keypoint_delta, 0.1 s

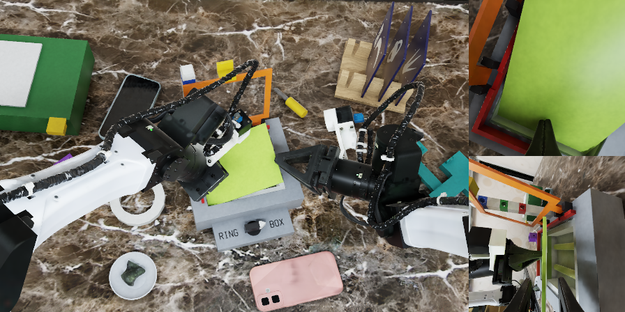R 112 757 323, -88 30 38, 36 93 9, 29. L -17 791 317, 30 92 25, 62 0 -78, 0. Camera 850, 3 92 40, 100 -4 0

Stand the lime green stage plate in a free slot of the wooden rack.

R480504513501500505505507505 L499502499497502496497502496
